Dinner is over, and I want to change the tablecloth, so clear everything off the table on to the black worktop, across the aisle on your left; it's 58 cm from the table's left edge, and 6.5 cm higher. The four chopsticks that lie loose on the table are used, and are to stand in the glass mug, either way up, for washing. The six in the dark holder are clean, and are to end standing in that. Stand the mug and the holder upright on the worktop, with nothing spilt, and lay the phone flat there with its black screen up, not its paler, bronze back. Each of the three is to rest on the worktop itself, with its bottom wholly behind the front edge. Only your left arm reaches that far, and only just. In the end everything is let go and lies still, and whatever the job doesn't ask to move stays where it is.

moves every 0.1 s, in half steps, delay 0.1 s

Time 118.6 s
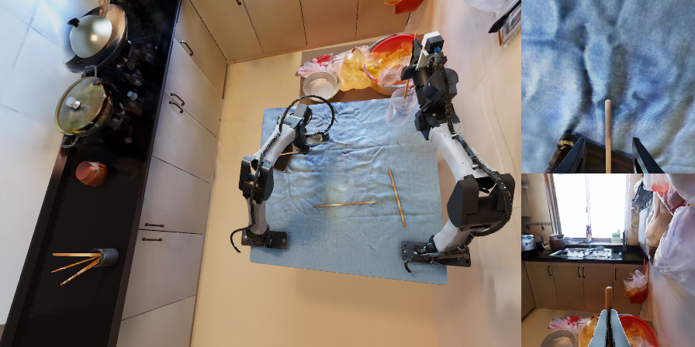C567 R567672395493488599600499507004 L475754352508600500508500400043

R507422485523498504496 L501500496
R507420483525498504496 L503498495
R509422482523498504496 L503500495
R509424482523498504496 L501500496
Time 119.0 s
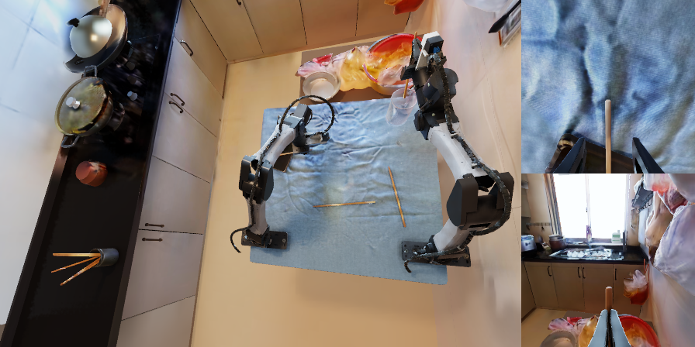C567 R567672395493487599600499507004 L475754352508600500508500400043

R507426483521498503496 L501500496
R507426483521498503496 L501500496
R507428485521498503496 L501498496
R507428485521498503496 L501498496
R507428485521498503496 L501500496
R507426483521498503496 L501500496
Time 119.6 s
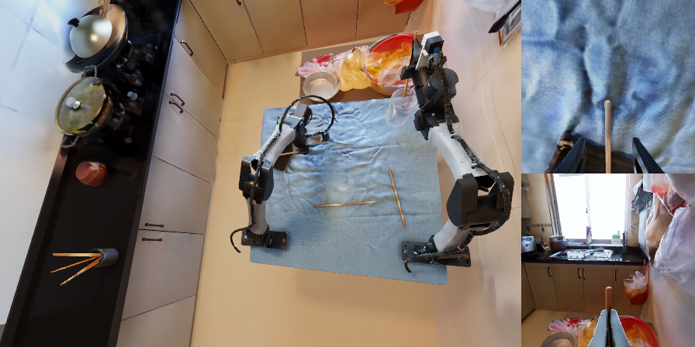C567 R567672395493487599600499507004 L475754352508600500508500400043

R507426483521498503496 L501500496
R507432485519498503496 L501500496
R507440485517498503496 L501500496
R507444485517498503496 L499500496
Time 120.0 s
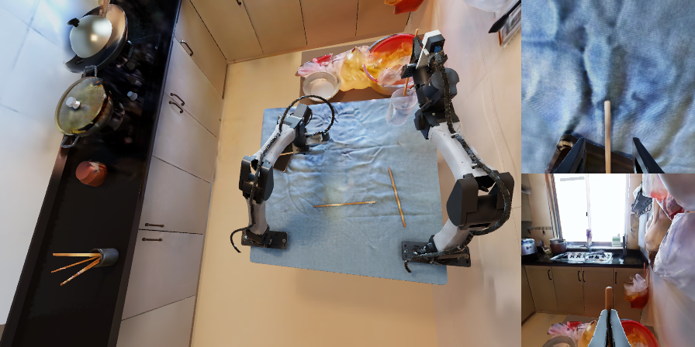C567 R567670395493484598600499507004 L475754352508600500508499400043

R507444485515498504496
R507446485514498502496
R507448485514498502496
R507448485514498502496
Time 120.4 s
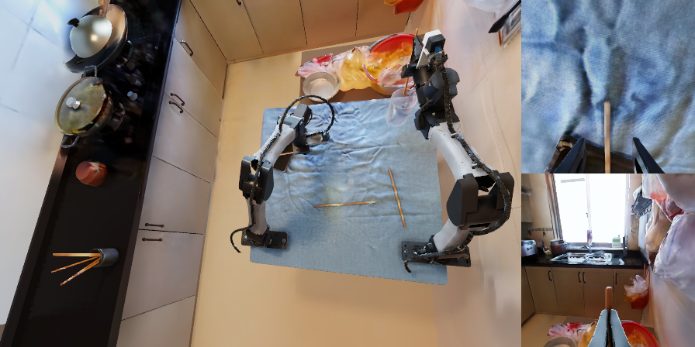C567 R567669395492484598600499508004 L475754352509600500508499400043

R507448485514498502496
R507448485514498502496
R507448485514498502496
R508450486513500502496
R504456487511500502496
R500464488509500503496
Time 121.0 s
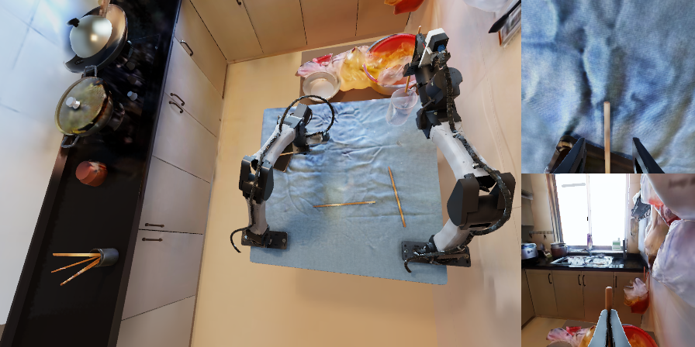C567 R568666395492480598600499508004 L475754352509600500508499400043

R500474488
R500476488
R500478488
R500478488
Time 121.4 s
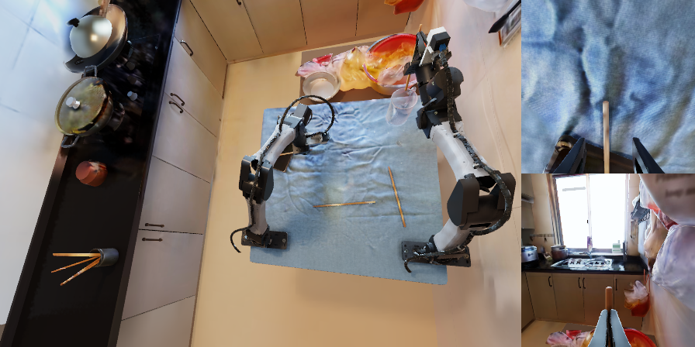C567 R568665395492479597600499508004 L475754351508600499508499400043

R500480490
R500492488 L502508500
R500502488 L504514501
R500534486 L507526503500502500500
R500568488 L507536507
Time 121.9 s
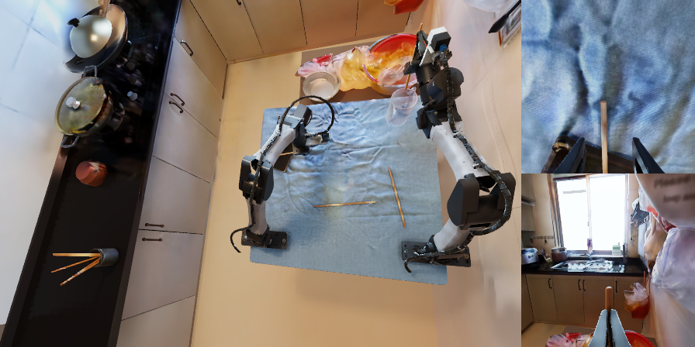C567 R568665394492477597600500508004 L475755351508600499508498400043

R500566490 L510536509
R500566490 L507536507
R499572492 L508532509
R499596494 L508530509
